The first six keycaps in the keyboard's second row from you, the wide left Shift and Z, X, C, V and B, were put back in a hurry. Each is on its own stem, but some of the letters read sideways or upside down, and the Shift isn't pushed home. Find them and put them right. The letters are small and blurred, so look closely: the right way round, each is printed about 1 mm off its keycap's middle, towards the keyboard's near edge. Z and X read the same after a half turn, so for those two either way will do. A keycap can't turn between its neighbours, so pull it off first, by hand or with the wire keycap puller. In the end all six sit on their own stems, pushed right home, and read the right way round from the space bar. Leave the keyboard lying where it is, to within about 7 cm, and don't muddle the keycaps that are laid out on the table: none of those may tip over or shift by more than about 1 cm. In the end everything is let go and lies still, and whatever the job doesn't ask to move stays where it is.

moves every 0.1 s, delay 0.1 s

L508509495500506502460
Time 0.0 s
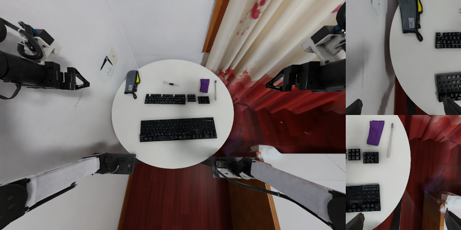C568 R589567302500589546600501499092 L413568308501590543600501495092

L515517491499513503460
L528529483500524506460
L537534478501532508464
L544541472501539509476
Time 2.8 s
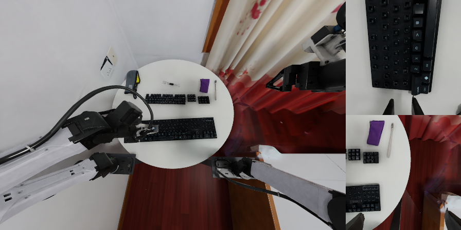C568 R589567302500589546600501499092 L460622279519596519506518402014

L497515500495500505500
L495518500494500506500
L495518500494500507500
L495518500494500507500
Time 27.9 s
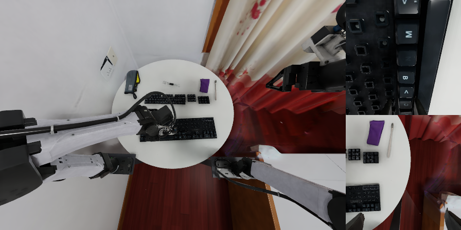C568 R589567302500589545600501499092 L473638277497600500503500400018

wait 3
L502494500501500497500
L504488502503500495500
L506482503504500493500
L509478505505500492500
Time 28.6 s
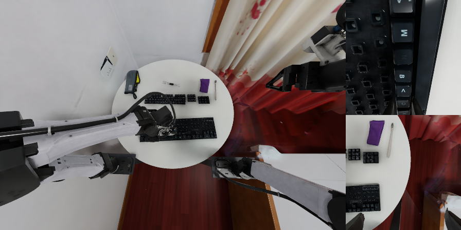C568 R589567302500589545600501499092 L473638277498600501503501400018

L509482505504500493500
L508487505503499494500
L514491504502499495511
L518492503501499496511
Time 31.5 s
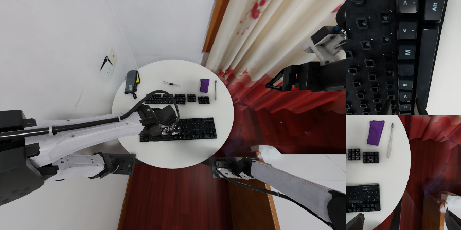C568 R589567302500589545600501499092 L478636277500600502505502400022

L498505499
L497505499499500502500
L497505500
L497504500
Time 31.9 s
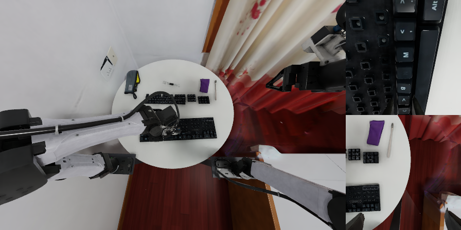C568 R589567302500589545600501499092 L478638277498600501505501400019

L497502500
L498501501
L498501501
L498501501
L498501500
L498501500
L498501500
L497501500
L498501500
L498501499
L498501499
L498501499
L498501499
L498501500
L498501499
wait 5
L498501499500500501495
L498503499499500502495
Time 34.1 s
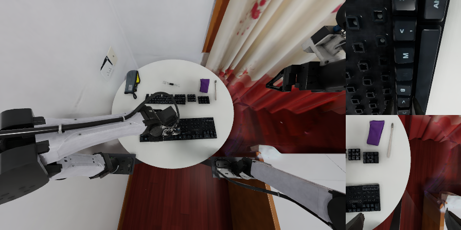C568 R589567302500589545600501499092 L478638277498600500505500400017

L499502500499500501493
L499501500500500501494
L499501500500500501495
L499501500500500501505
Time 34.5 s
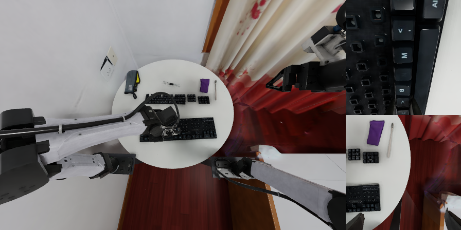C568 R589567302500589545600501499092 L478638277498600500505500400016

L501494502502500498500
L504486503503500496500
L505481504505500494500
L507476505506500492500
L508476506506500492500
L506481505505500494500
L504487504503500496500
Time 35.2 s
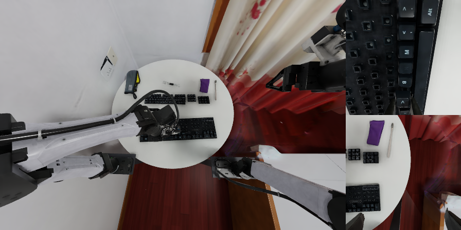C568 R589567302500589545600501499092 L479634277503600504505503400016

L504488504503500496500
L506490492503508496500
L507492480503516496500
L509494471503522496500
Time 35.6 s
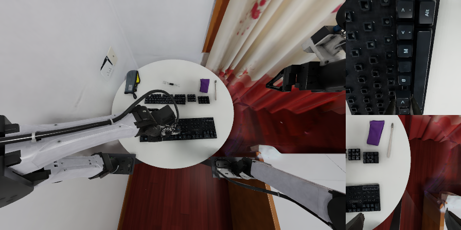C568 R589567302500589545600501499092 L478634275504600504499504400016

L511495469503524495500
L511495471503524495500
L511495474503522495500
L510494479503518495500
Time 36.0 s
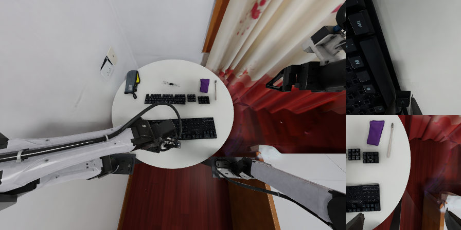C568 R589567302500589545600501499092 L480635264506600504475505403016

L507499488502519498500
L504502495501519500500
L503502498501517500500
L502505498500516502500
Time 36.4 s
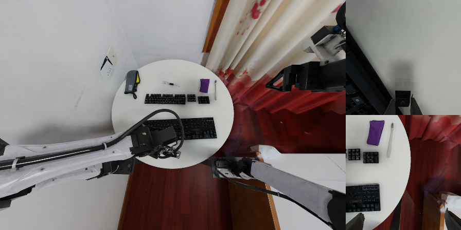C568 R589567302500589545600501499092 L480635261506600504461506408016

L501506498500516502500
L501507498500516502500
L502505498500514501500
L502505498500518502500
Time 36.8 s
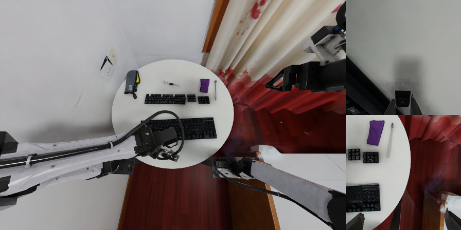C568 R589567302500589545600501499092 L479638261503600502447503415016

L502505498499522502500
L503503499500518501500
L504500499500512499500
L505498500500506499500
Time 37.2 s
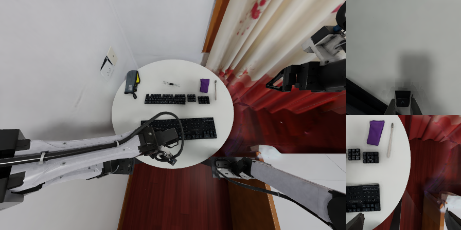C568 R589567302500589545600501499092 L478640261500600501435501424016

L505498500500504499500
L505498500
L506497500
L506497500
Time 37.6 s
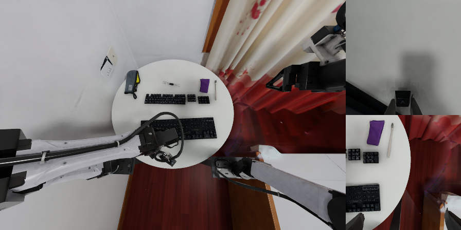C568 R589567302500589545600501499092 L478640261499600501432500426015

L506497500
L505497500
L505497501
L504498501
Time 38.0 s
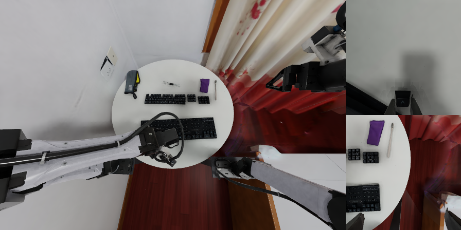C568 R589567302500589545600501499092 L478640261500600501432501427015

L503498500
hold
hold
hold
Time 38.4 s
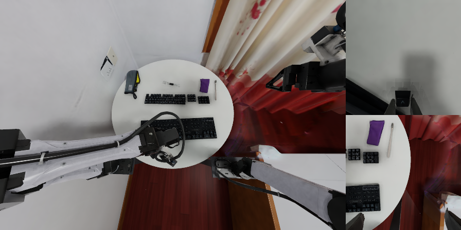C568 R589567302500589545600501499092 L479639261501600501432501427015

hold
L499501499
L499503499
L498504499499499501500
L497505499499499502500
L497505499
L498503499
L498502499499500501524
L498503499499500501524
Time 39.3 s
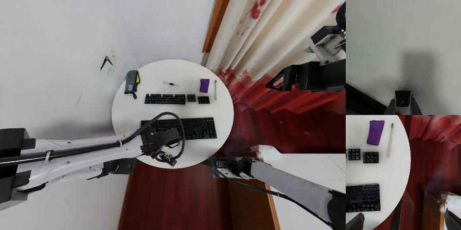C568 R589567302500589545600501499092 L479640261499600501432500427020

L498503499499477501513
L499502499500454500500
L499501500500436500500
L499501500500426500500
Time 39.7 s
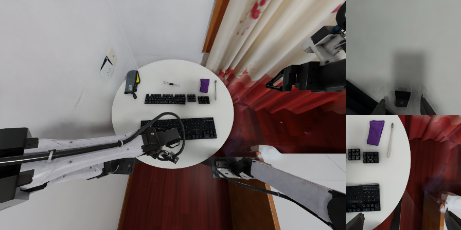C568 R589567302500589545600501499092 L479641260498600500450499414038

L499501500500422500500
L500501500501419500500
L500500500501418500500
L500500501501418500500
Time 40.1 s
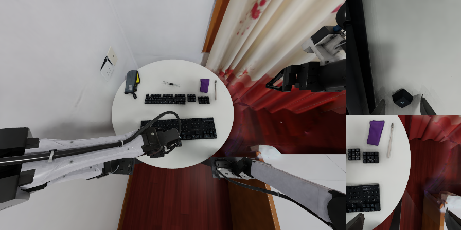C568 R589567302500589545600501499092 L478641260498600500530500404038

L500500501501440500500
L501500501501463500500
L501500502501481500500
L501500502501490500500
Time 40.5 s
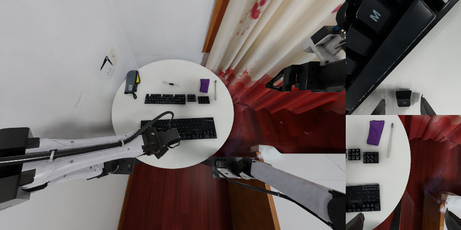C568 R589567302500589545600501499092 L478641260498600500568501427038

L501500502501494500500
L500500502501496500500
hold
hold
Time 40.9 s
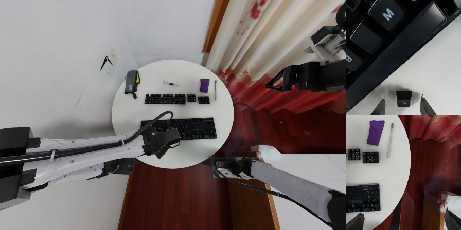C568 R589567302500589545600501499092 L479641260498600499573501432038

hold
L500500501500500500472
L500500501500501500472
L500500501500501500486
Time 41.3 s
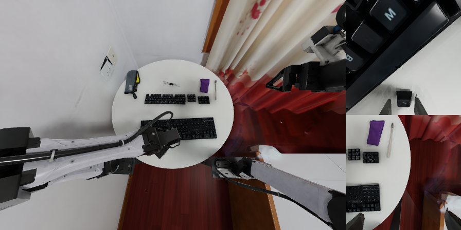C568 R589567302500589545600501499092 L479641260498600499573501432020

L500500501500501500494
L500500501500501500494
L500500501500500500494
L500500500500500500504
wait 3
L503494501501501497500
L505488502502501494500
L508481503504508491500
L511474504505515488500
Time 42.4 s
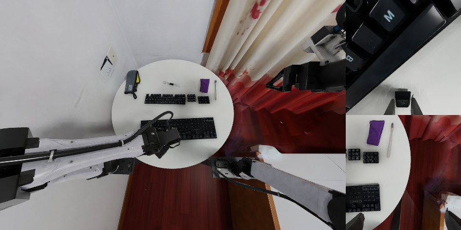C568 R589567302500589545600501499092 L479640260499600500573501431016

L509475504506521489500
L507479503506524492500
L502486512505526497500
L497492523504526500500
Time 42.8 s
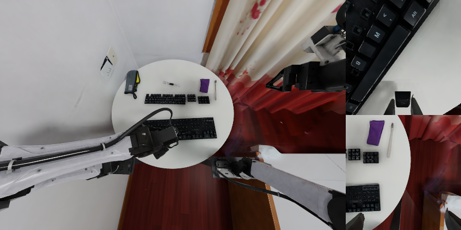C568 R589567302500589545600501499092 L482634261509599504558498419016

L494494532503526503500
L491498531502526505500
L492500521501522504500
L493500517501519504500
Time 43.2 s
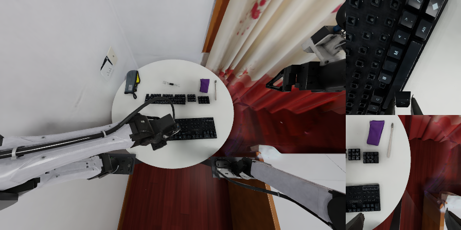C568 R589567302500589545600501499092 L481632272509600505536502407016

L493499515501516503500
L494500515501514503500
L493500512500512503500
L494500511500510503500
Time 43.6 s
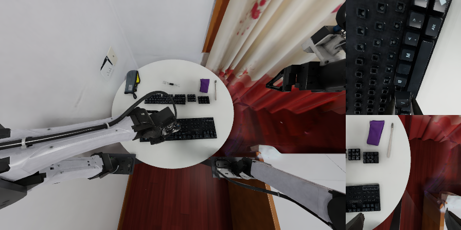C568 R589567302500589545600501499092 L480632276507600505523503403016

L495499507500507502500
L495502504500512503500
L495505501499517504500
L494505500499514504500
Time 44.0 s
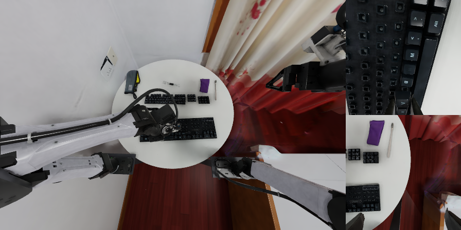C568 R589567302500589545600501499092 L480633278506600504513504401016

L494505500499509503500
L494504500499504503500
L494504500498501503500
L495503500
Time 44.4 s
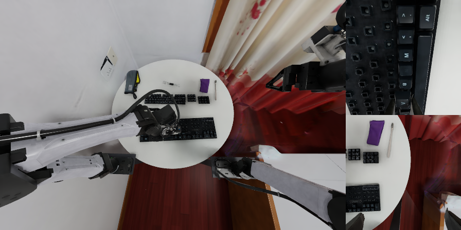C568 R589567302500589545600501499092 L480634277504600503503503400016

L496501501
L496499501
L496499501
L496499501
L497499501
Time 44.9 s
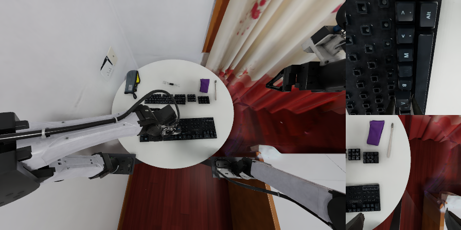C568 R589567302500589545600501499092 L479635278503600503503502400016

L498499501
hold
hold
hold
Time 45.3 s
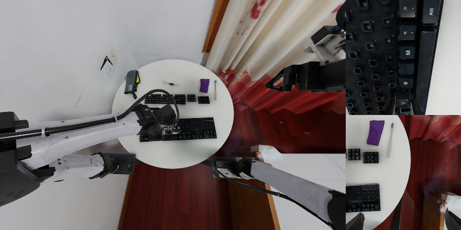C568 R589567302500589545600501499092 L479635278503600502504502400016

hold
L499502499
L498503498500500501500
L496505497499500502500
L496507497498500503500
L496507497498500503500
L497506497
L498504498
L498503498
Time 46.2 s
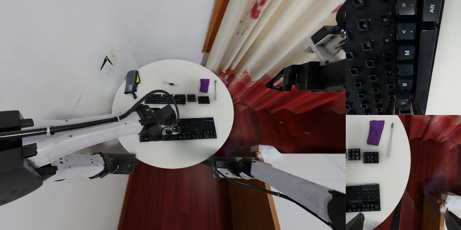C568 R589567302500589545600501499092 L478636277501600501504501400016

L498503498
L498503498
L498503498
L498503498
L499502498
L498502498
L499502498
L499502498
L499502499
L499502499
L499502499
L499501499
L499501499
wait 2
L500497500501500499500
L501494501502500497500
L501494501502500497500
L500494500
L500494499
L500494500
L501495500
L502494501
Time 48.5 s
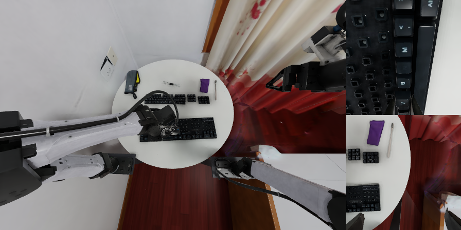C568 R589567302500589545600501499092 L477636277501600501504501400016

L502495501
L502498501
hold
hold
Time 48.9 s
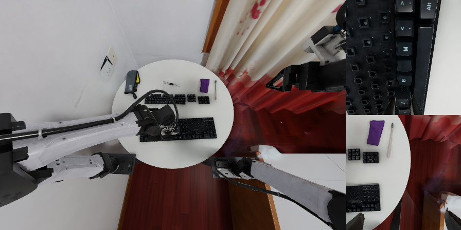C568 R589567302500589545600501499092 L478635277502600502504502400016

hold
L501502501499500501500
L501503501
L500505500499500502500
L500507500498500503500
L500507500498500503500
L500506500
L501504501
L501503501
L501503501
L501503501
